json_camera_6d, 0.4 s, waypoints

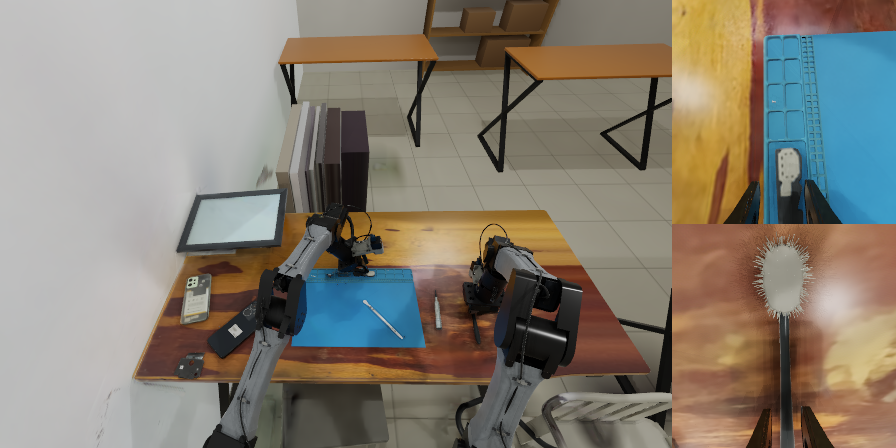R 389 244 867, 1 70 71, 99 9 -10, 21. L 90 132 963, 66 53 53, -5 74 -68, 32. Camera 823, -3 -69 -72
{"right": {"position": [0.389, 0.244, 0.867], "rotation": [0.134, -0.706, 0.695, 0.991, 0.087, -0.103], "gripper": 0.021}, "left": {"position": [0.090, 0.132, 0.963], "rotation": [0.748, -0.423, -0.512, -0.047, 0.736, -0.675], "gripper": 0.032}}

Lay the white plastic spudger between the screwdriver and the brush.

{"right": {"position": [0.368, 0.202, 0.839], "rotation": [0.129, -0.717, 0.685, 0.991, 0.074, -0.109], "gripper": 0.021}, "left": {"position": [0.068, 0.105, 0.906], "rotation": [0.736, -0.441, -0.514, -0.047, 0.723, -0.689], "gripper": 0.033}}
